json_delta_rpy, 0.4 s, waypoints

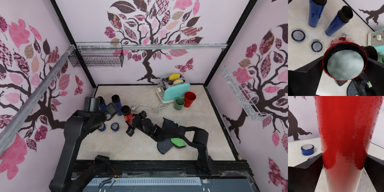R 285 161 144, 61 78 -17, 79 -60 11, 59. L 217 260 304, 60 -13 -79, 41 -80 44, 58. Camera -113 51 881, 63 0 -77, -1 -100 -1

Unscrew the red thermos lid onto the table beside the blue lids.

{"right": {"position": {"x": 0.1, "y": 0.1, "z": 1.2}, "rotation": {"roll": 3.0, "pitch": 5.5, "yaw": 0.0}, "grip": 0.51}, "left": {"position": {"x": 0.0, "y": 0.0, "z": -0.2}, "grip": 0.51}}
